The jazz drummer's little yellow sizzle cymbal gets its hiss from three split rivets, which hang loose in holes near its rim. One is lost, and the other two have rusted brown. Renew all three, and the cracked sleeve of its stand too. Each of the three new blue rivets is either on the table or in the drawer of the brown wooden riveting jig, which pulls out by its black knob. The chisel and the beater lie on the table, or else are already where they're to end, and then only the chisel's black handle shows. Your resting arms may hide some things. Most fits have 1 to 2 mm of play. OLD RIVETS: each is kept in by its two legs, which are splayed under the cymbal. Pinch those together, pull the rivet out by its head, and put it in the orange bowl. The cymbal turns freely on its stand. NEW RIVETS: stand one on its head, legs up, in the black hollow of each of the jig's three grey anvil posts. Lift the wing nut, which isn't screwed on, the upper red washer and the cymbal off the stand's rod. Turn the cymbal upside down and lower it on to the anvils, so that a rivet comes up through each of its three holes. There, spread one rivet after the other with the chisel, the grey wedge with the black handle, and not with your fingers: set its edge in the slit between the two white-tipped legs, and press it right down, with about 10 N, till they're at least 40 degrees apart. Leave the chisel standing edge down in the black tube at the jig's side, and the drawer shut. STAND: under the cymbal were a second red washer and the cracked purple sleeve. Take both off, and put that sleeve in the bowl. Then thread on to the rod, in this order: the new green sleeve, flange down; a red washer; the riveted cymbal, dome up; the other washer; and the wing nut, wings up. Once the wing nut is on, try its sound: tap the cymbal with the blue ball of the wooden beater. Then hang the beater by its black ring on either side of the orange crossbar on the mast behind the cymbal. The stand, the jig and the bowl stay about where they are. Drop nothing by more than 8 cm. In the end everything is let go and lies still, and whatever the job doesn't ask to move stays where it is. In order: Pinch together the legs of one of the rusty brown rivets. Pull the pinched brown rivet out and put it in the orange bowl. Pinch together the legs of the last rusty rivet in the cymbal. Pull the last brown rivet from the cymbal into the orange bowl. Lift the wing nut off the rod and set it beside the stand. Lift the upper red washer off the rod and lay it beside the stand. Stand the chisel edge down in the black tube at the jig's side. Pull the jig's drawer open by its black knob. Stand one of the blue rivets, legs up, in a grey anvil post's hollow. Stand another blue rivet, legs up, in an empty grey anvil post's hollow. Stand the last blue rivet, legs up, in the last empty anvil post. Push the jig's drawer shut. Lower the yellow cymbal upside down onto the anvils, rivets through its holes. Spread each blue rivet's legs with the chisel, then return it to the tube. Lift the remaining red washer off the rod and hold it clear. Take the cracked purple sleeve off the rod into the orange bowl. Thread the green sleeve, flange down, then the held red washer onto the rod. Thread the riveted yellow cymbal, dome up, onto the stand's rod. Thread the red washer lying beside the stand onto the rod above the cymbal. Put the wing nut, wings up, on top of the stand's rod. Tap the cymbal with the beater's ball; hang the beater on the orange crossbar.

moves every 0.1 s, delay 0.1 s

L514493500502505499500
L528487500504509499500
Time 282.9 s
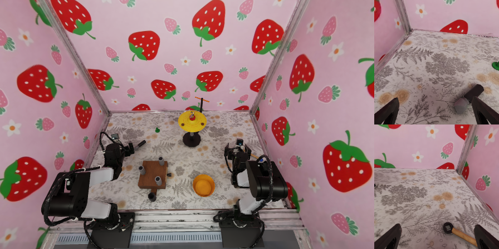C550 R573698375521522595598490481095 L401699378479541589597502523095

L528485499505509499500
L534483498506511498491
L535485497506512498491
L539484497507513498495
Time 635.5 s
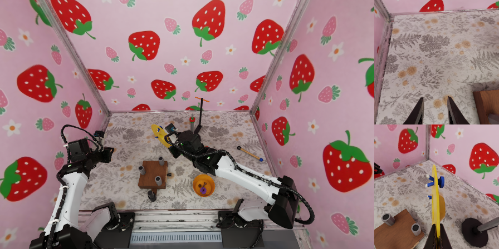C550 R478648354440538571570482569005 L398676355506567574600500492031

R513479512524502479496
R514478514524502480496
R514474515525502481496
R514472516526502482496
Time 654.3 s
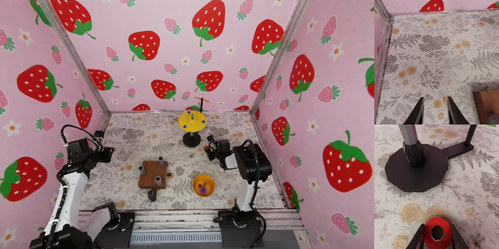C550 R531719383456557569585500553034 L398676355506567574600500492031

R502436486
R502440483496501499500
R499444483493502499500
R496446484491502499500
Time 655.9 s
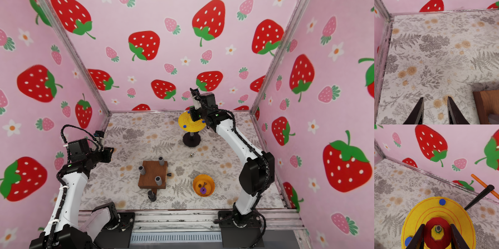C550 R506652401462555575590501545034 L398676355506567574600500492031

R499505507497503498500
R499502504
R500503502
R502505500
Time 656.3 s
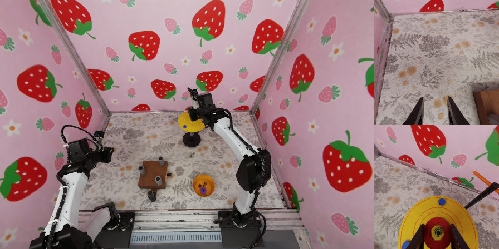C550 R506653403464556574590501543034 L398676355506567574600500492031

R502508500
R502508500
R502508500
R502505500
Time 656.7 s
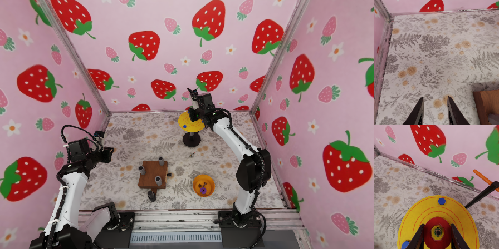C550 R506654403464557574590501543034 L398676355506567574600500492031

R502503500
R501503500
R501502500
hold
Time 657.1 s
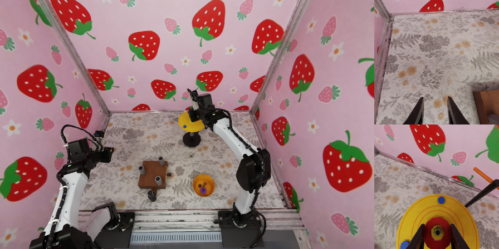C550 R506655403465557574591501542034 L398676355506567574600500492031

hold
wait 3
R500501499
R500503499
R500505499
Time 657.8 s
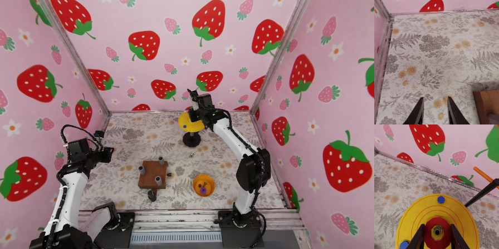C550 R506656403465558574591501542034 L398676355506567574600500492031

R500504500
R500505501
R499505501
R499503501
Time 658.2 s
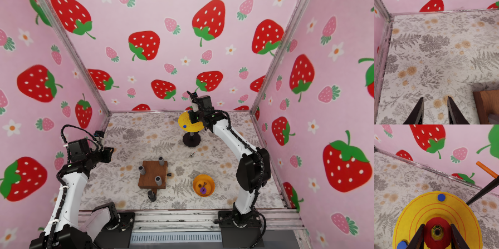C550 R506659403466558573591501542034 L398676355506567574600500492031

R500502501
R500501501
R500504500
R500505499
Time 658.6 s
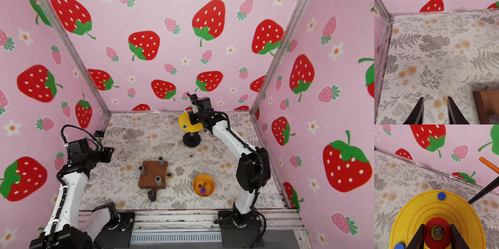C550 R506662403466559573591501542034 L398676355506567574600500492031

R500503500
hold
R500494500
R500492500
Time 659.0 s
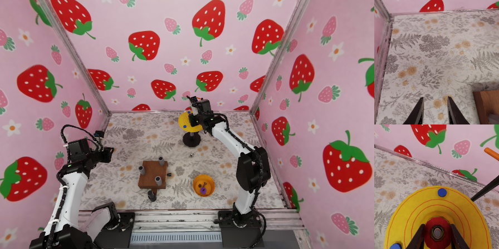C550 R506665403466559573591501542034 L398676355506567574600500492031

R500493500
R500494499
R501494499
R501494499
R501494499
R501495499
R500495499
R501495499
R501495499
